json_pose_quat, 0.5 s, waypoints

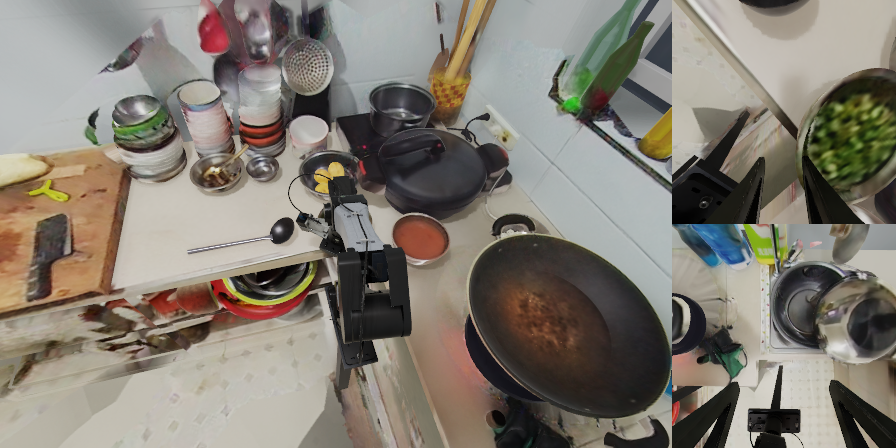R 276 -320 303, 45 2 -89, 2 -100 -1, 92. L 10 473 59, -5 30 -95, 60 77 21, 39. Camera -111 1 778, 15 60 -79, 97 -24 1
{"right": {"position": [0.276, -0.320, 0.303], "rotation": [0.006, -0.973, -0.009, -0.229], "gripper": 0.092}, "left": {"position": [0.010, 0.473, 0.059], "rotation": [0.073, -0.311, -0.938, -0.137], "gripper": 0.039}}

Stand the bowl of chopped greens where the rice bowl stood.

{"right": {"position": [0.276, -0.320, 0.304]}, "left": {"position": [0.014, 0.468, 0.159], "rotation": [0.080, -0.311, -0.932, -0.168], "gripper": 0.092}}
